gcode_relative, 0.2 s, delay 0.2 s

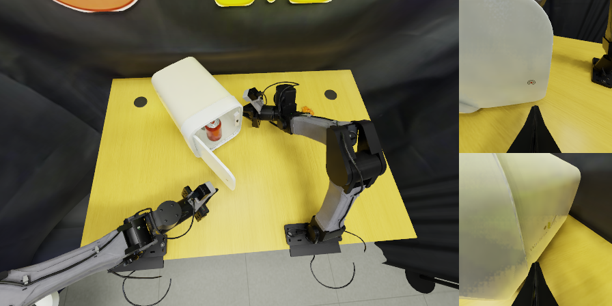R 465 -77 99, 33 89 -32, 94 -35 -2, 0. L 154 33 117, 48 -79 -38, -86 -52 -1, 0. Camera 58 7 717, 35 -5 -94, -7 -100 3

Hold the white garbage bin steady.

T1 G91 G1 X-0.1 Y0.0 Z-0.5
